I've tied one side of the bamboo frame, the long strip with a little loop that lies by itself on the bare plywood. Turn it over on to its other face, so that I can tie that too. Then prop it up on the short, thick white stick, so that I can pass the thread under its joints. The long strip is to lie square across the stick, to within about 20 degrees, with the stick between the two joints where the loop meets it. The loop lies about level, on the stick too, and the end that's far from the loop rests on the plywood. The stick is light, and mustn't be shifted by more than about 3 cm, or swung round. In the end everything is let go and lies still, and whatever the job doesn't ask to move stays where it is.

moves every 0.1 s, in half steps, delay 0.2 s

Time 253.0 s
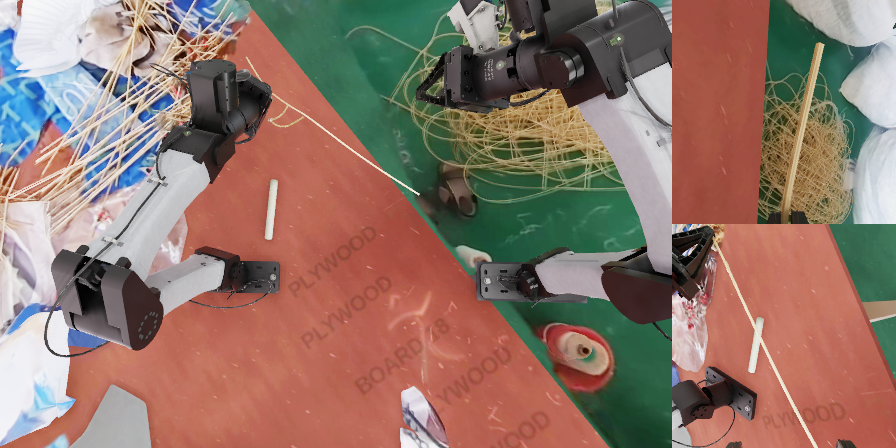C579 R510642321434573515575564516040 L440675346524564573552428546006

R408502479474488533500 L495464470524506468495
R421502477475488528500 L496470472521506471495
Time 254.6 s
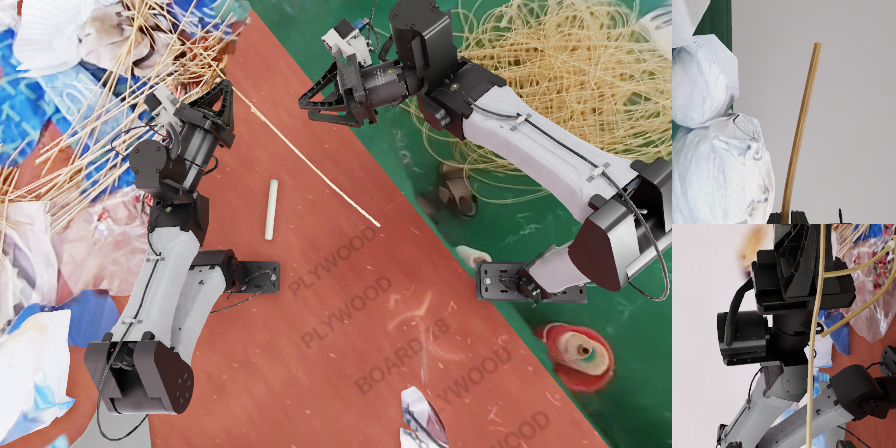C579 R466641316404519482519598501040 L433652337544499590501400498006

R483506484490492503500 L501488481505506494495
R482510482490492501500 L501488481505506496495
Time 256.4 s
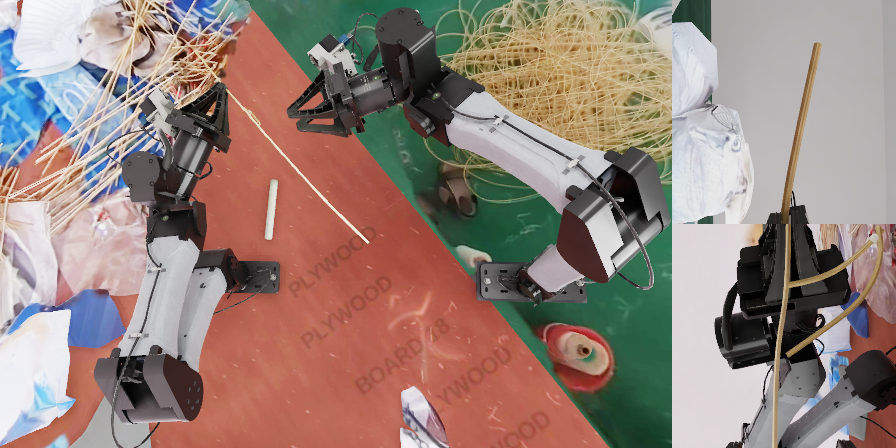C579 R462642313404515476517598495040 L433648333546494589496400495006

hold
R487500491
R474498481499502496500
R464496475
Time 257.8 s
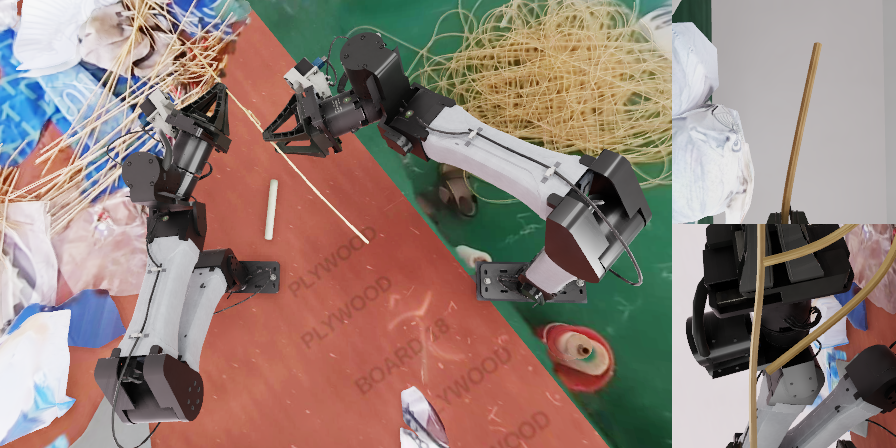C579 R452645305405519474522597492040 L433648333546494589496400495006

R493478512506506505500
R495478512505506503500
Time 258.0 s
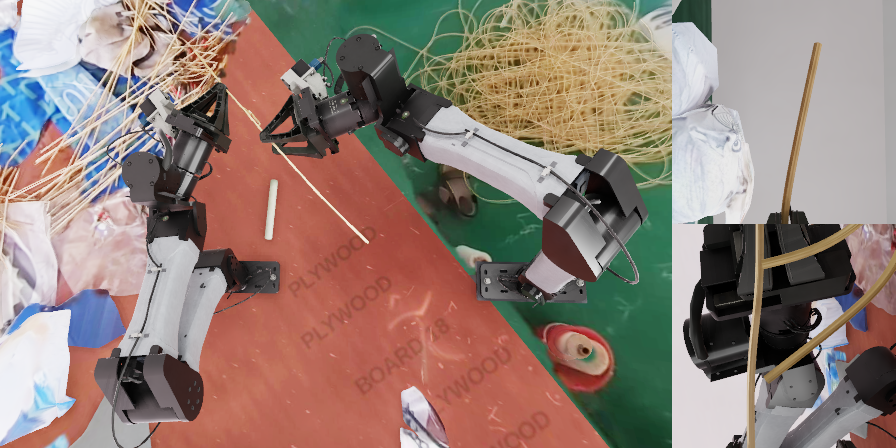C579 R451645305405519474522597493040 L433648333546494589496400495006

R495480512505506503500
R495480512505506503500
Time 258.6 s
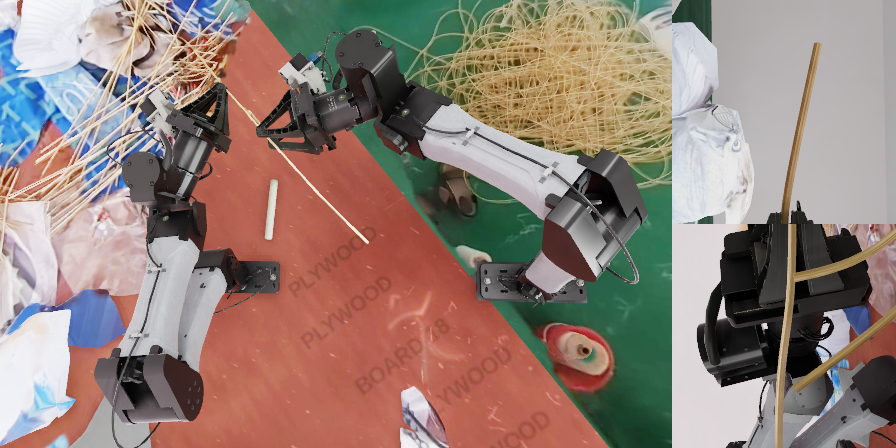C579 R450642307405518477520598494040 L433648333546494589496400495006

hold
R500496500
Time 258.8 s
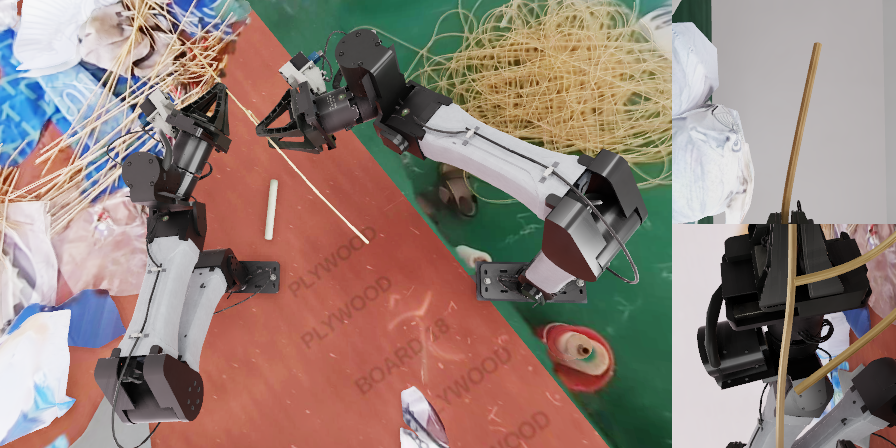C579 R450642307404519477520598494040 L433648333546494589496400495006

R499496498
R499496498
hold
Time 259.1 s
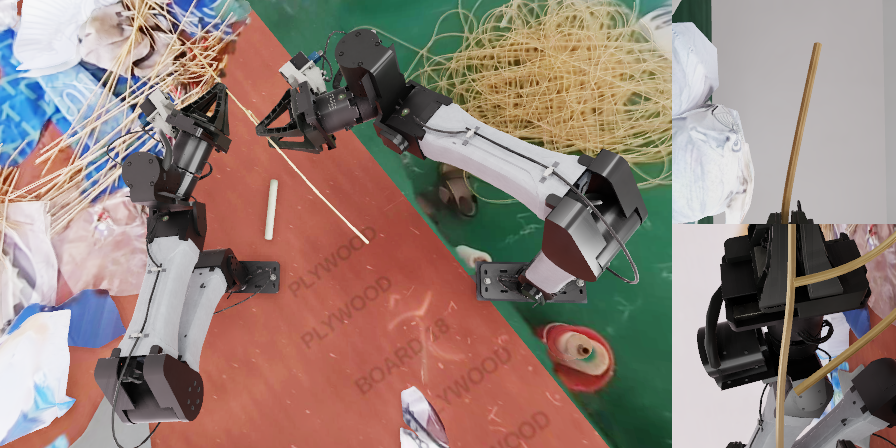C579 R450642307404519477520598494040 L433648333546494589496400495006

hold
R502498499501498502460
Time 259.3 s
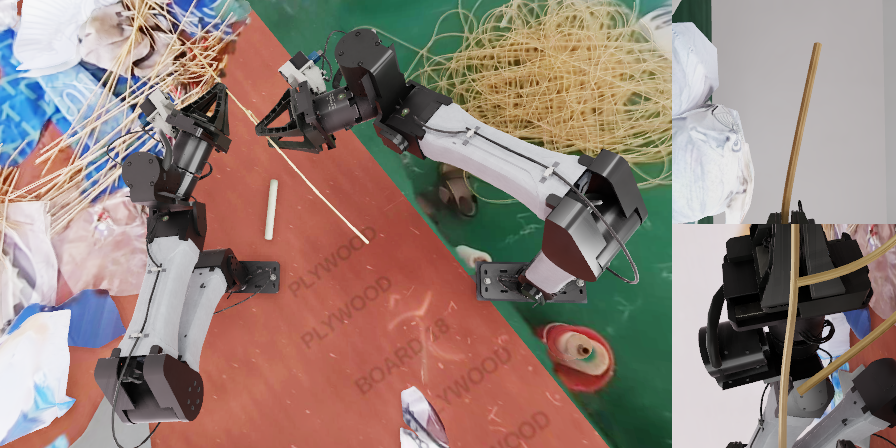C579 R450642307404519477520598494040 L433648333546494589496400495006

R502498499501498502460
R502500499500498500485
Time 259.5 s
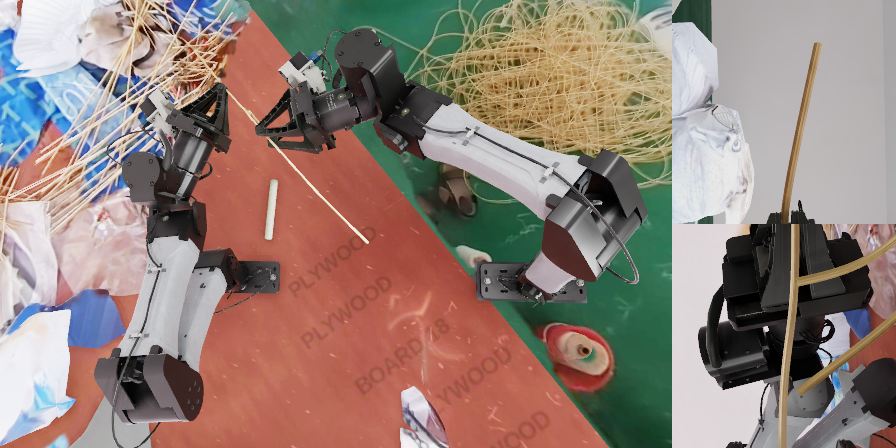C579 R450642307404519477520598494015 L433648333546494589496400495006

hold
hold
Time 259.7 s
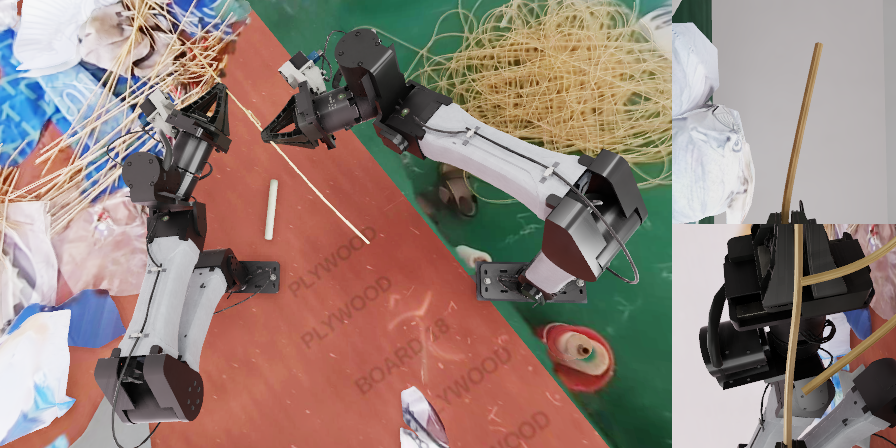C579 R450642307404518477520598494003 L433648333546494589496400495006

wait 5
L500500500500500500527
L500500500500500500527
L500500500500500500518
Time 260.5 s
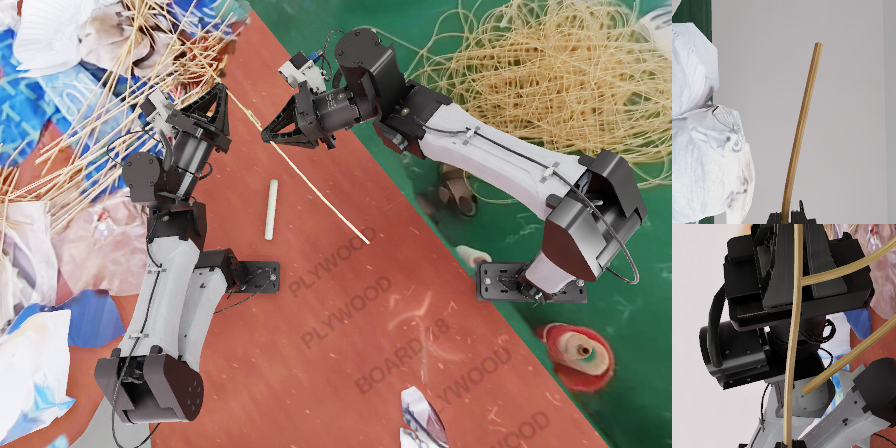C579 R450642307405518476520598494004 L433648333546494589496400495014

hold
R499502504
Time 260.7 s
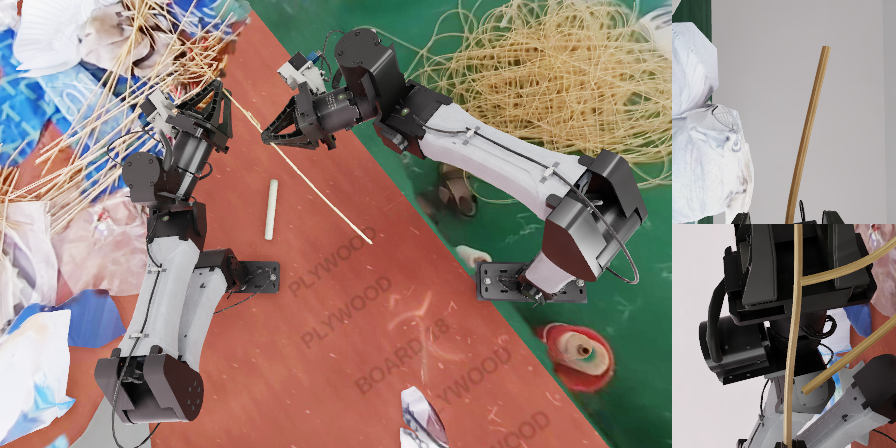C579 R450642306405518475520598495004 L433648333546494589496400495031

R499502504
R509504504 L490502480
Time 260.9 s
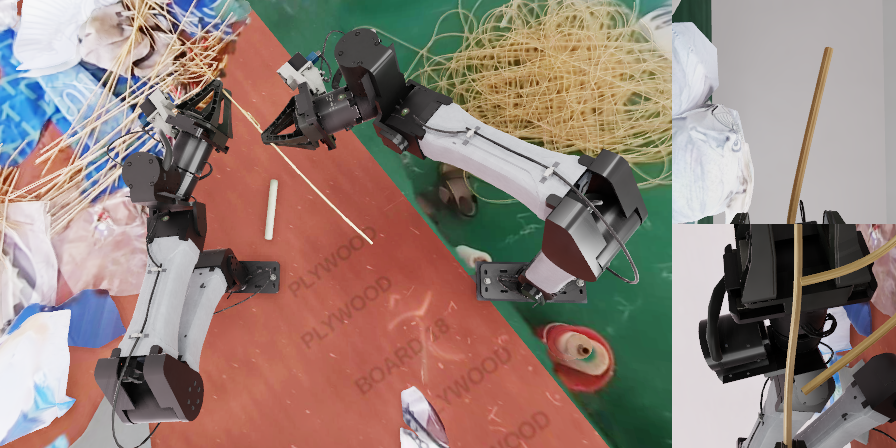C579 R450642306405518475520598495004 L433648333546494589496400495032

R520506505502502499497 L480504460
R525518499517496493497 L478506446
R528528496529490485497 L486506444500508500500
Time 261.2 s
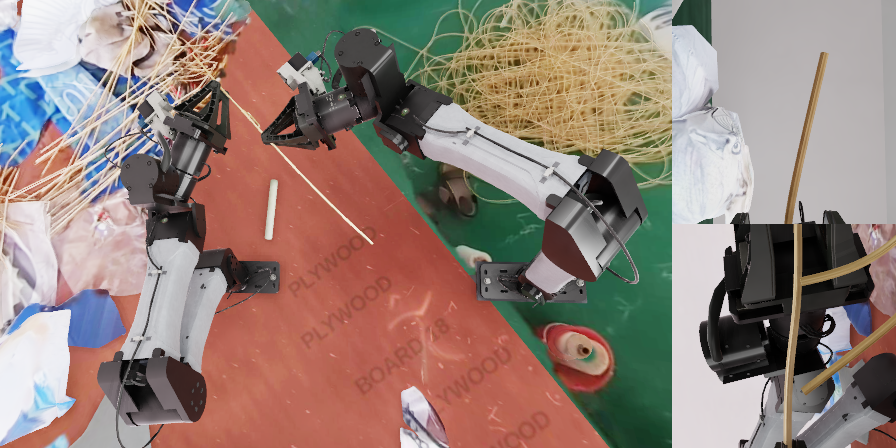C579 R450642306405518475520598495004 L430648331543494590496400495032

R522520489544484487497 L491510448498510499500
R510500491560480497497 L496510451498512499500
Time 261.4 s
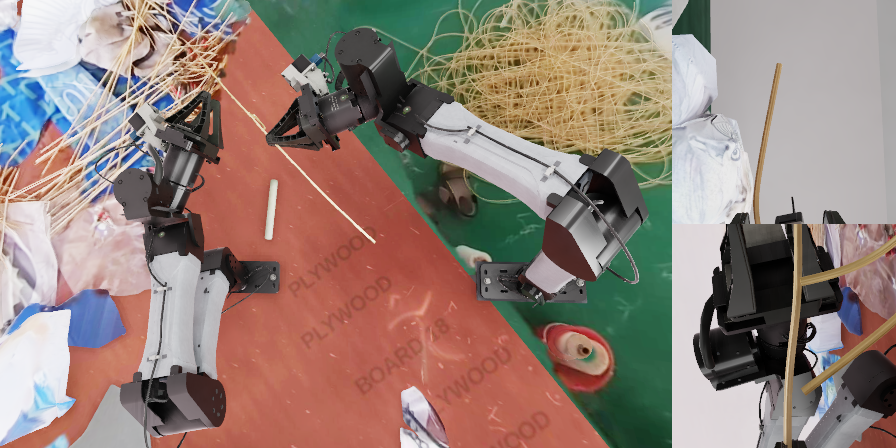C579 R453649305408527473530595494004 L427647326542492591496400493032

R502510491562478499497 L499514452496512499500
R498530492561478495497 L499512452498512499500
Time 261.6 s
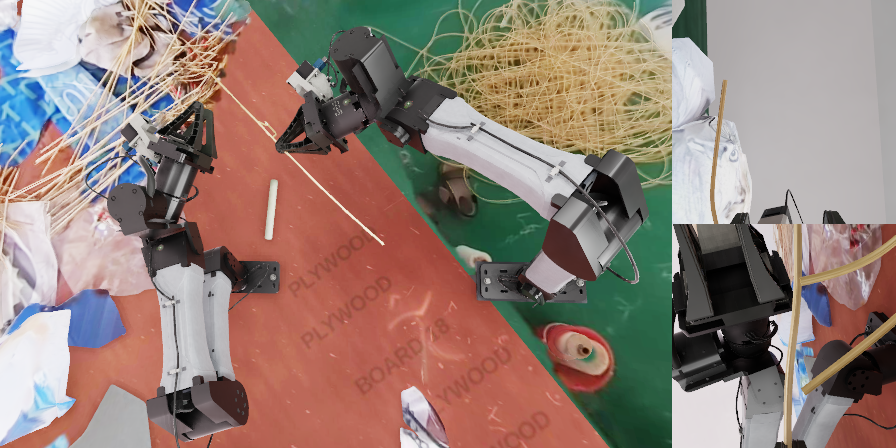C579 R455649304410534472533594506004 L424647322541491591496400492032

R491548490559480489497 L501510454498514499500
R485558486559480487497 L502512456496514499500
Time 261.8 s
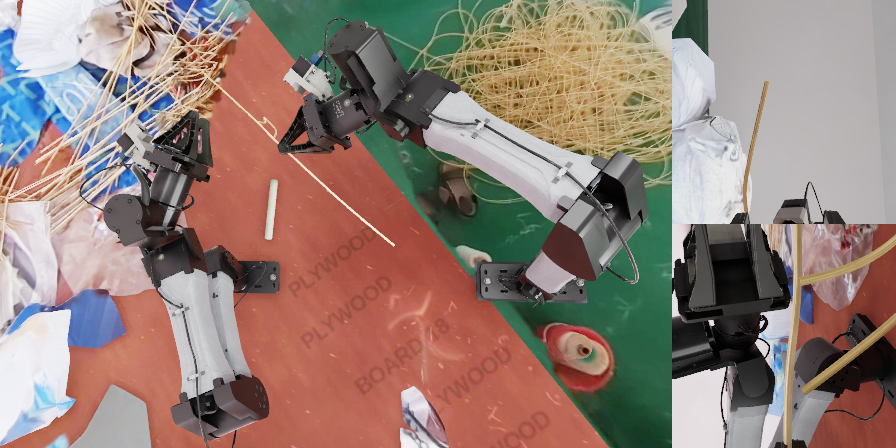C579 R456650304413539471535592520004 L422647318541491591497400492032

R481562485559480487497 L510514470493514498500
R482564487558480485497 L518512482495516497500
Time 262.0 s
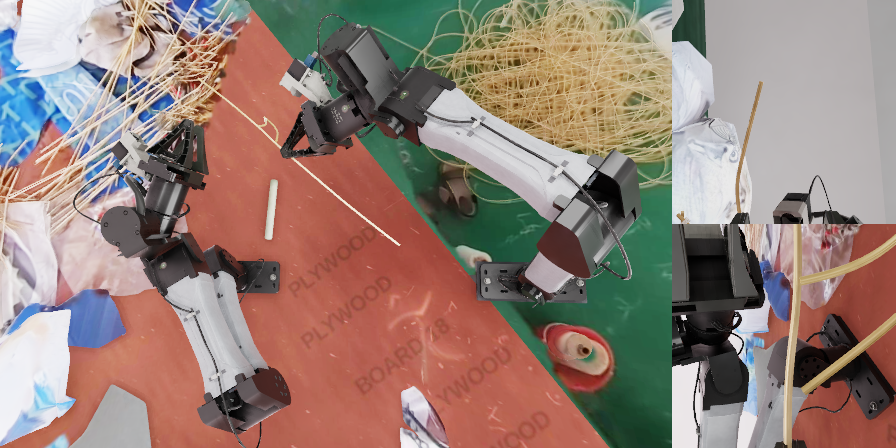C579 R456654301416547471537587533004 L421647315540491591497400491032

R482568489558480483497 L518510491495514497500
R482572487557482481497 L511508495495508497500
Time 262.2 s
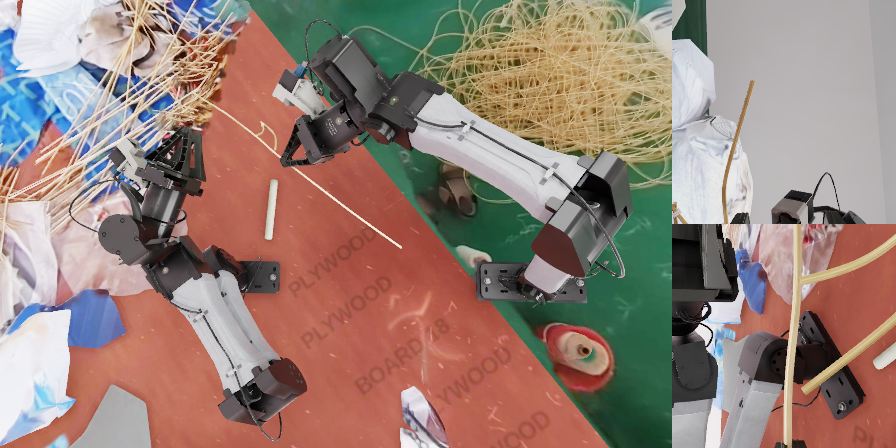C579 R454658300420553473538580546004 L422648313543491590496400492032

R482574489555482482497 L508506498
R484576488555482480497 L506504498
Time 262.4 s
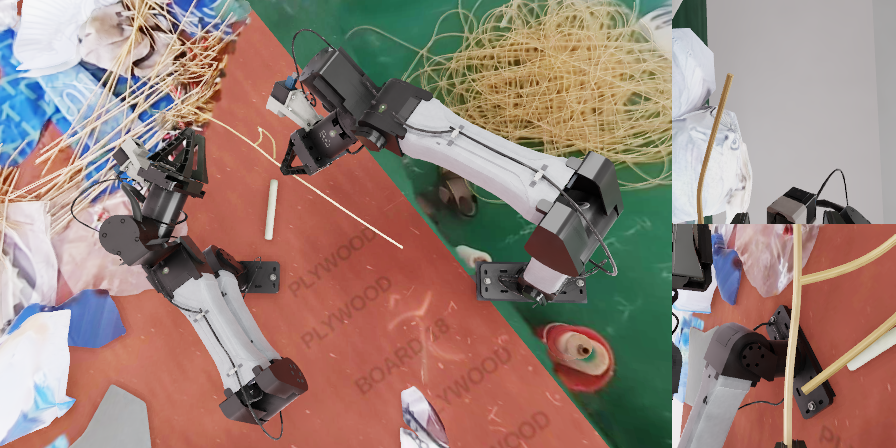C579 R453663298424560476538572558004 L422648313545492589496400493032

R486582489552484479497 L504502499
R486584489552484479497
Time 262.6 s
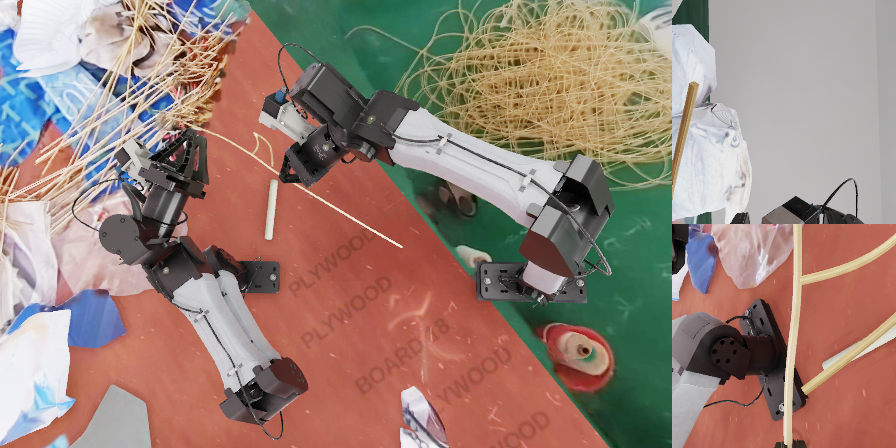C579 R452668296428566480537562569004 L422649313545492589495400494032

R488588489552484477497
R491594490551484475497
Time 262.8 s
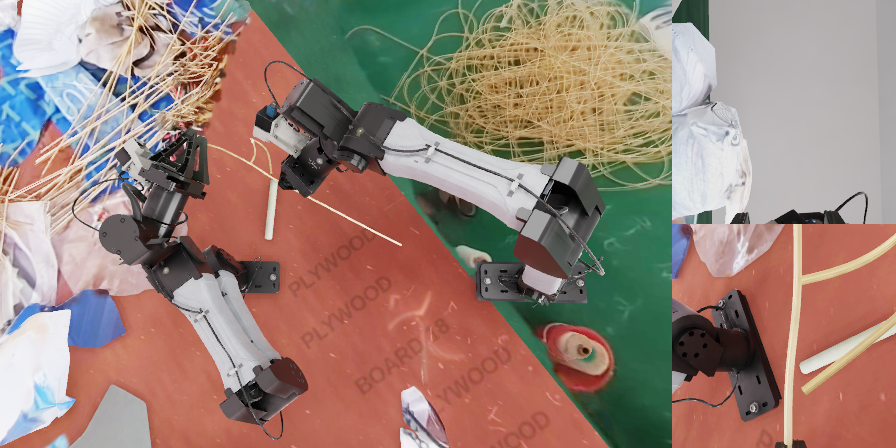C579 R450672295430570483536554576004 L423649313546492589495400494032

R493598492551484475497
R498600494550486473497
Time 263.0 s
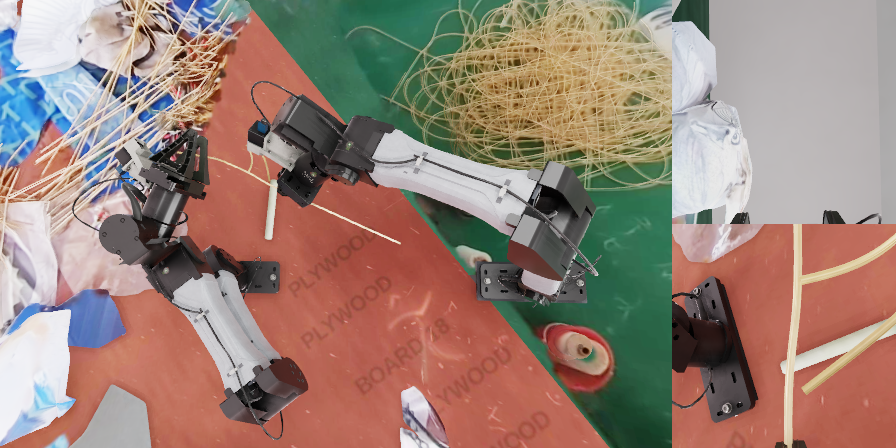C579 R448678292435576490533539586004 L423649313546493589495400494032

R501598498547488474497
R504590501541490478497
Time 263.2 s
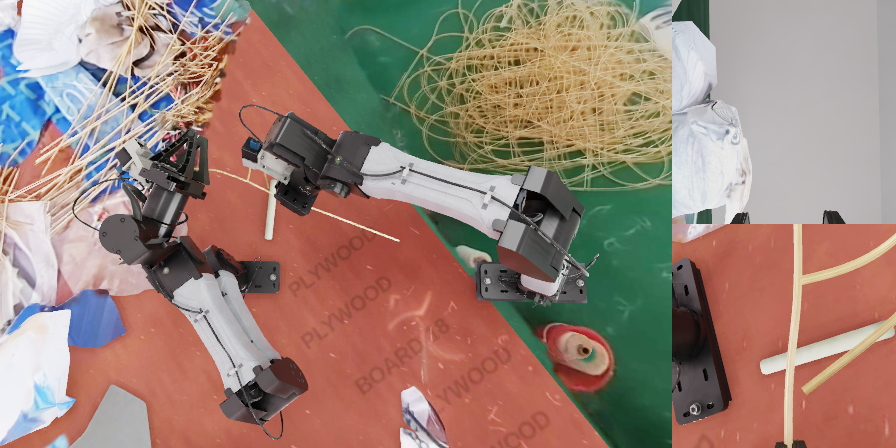C579 R447684291440580496530527591003 L423649313546493589495400494032

R507580502536492479497
R509566504527496484497
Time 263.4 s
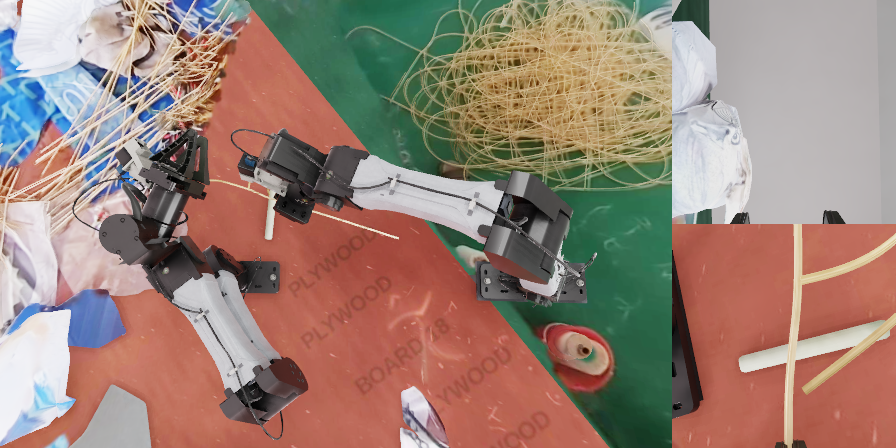C579 R446689290443582503527516595003 L423649313546493589495400494032

R509556504519498488497
R511552501512500490497
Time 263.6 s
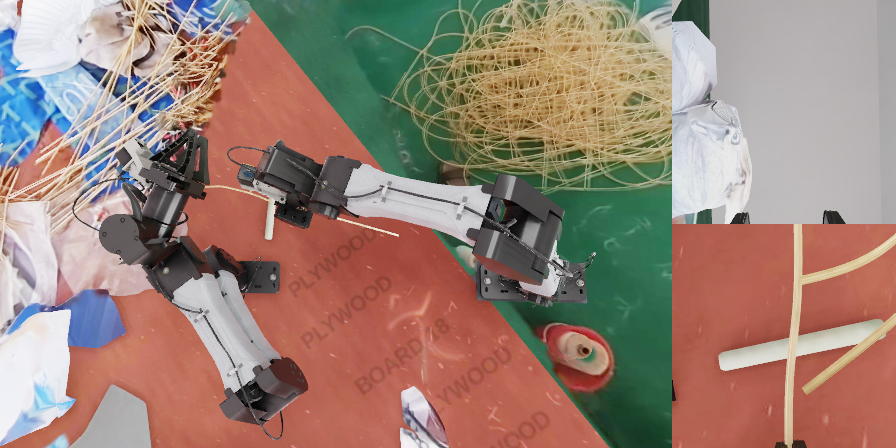C579 R446693290446584507525508596003 L423649313546493589495400494032

R512550499507502490497
R512550497505502490497
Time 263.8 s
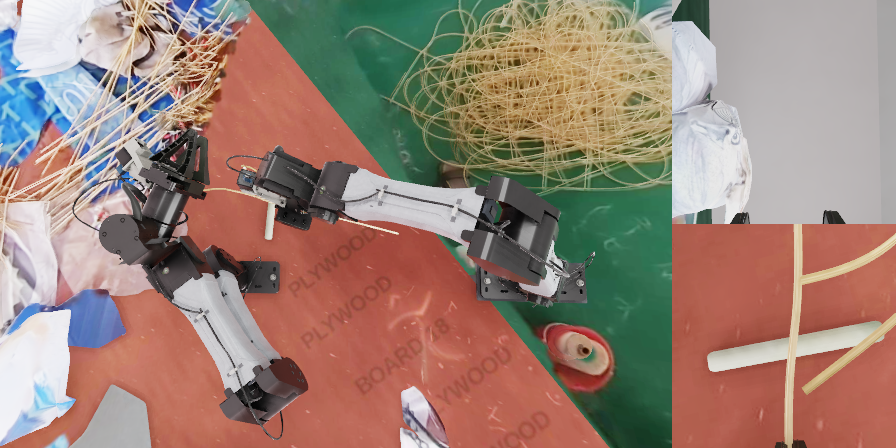C579 R446695291446584509525505597003 L423649313546493589495400494032

R511548495504500493497
R510548493504500493497
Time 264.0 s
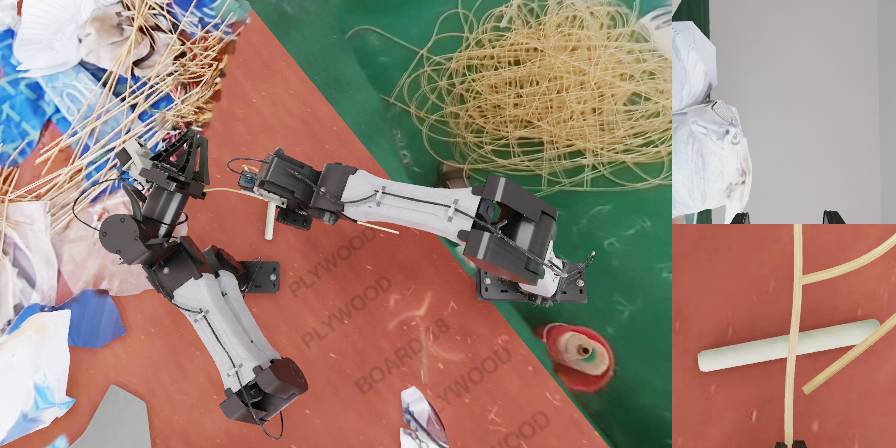C579 R446697291447584510525504597003 L423649313546493589495400494032

R510548493502500493497
R510542493502502493497
